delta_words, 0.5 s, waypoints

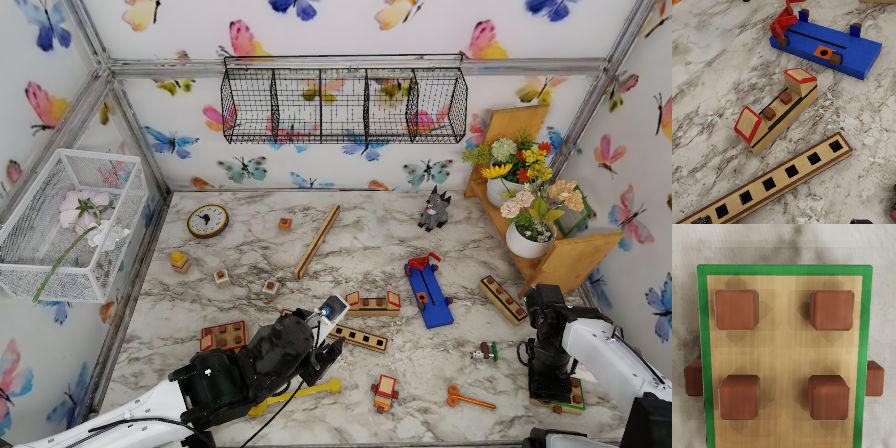R 420 821 277, 25 97 -6, -22 0 -97, 67. L -13 648 311, 53 53 66, 70 17 -69, 54. Camera 867, 0 76 65, 100 0 0

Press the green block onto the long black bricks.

R right 0 tipaway 0 close 38 L right 0 tipaway 0 open 1
